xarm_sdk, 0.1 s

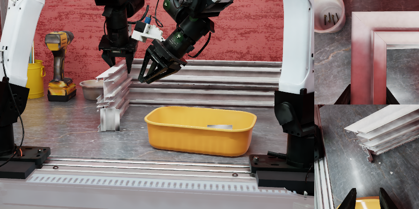R 228 25 143, 3 67 -74, 91 -33 -26, 31. L 428 124 131, 44 1 -90, -3 -100 -3, 37. Camera -870 -114 351, 96 10 -24, 10 -99 0
right.set_servo_cartesian([228.4, 25.0, 142.7, -160.4, -38.2, 57.8])
right.set_gripper_position(288)
left.set_servo_cartesian([428.0, 123.7, 130.9, -178.3, -26.3, -2.7])
left.set_gripper_position(344)

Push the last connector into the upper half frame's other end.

right.set_servo_cartesian([225.5, -5.1, 137.3, -151.1, -27.1, 37.2])
right.set_gripper_position(292)
left.set_servo_cartesian([432.6, 122.3, 128.8, -178.3, -26.6, -1.8])
left.set_gripper_position(0)
